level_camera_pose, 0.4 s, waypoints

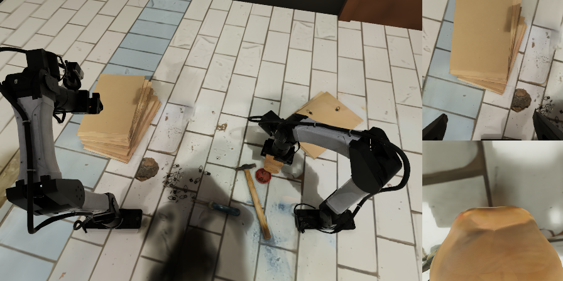R 247 870 420, 3 100 4, 93 -1 -36, 70. L -397 615 479, 0 89 46, 100 -1 1, 92. Camera 932, 0 86 50, 100 0 0
R562717355503600504593499464070 L401654370500589546600499501092

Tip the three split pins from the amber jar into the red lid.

R560716356505599511594499465065
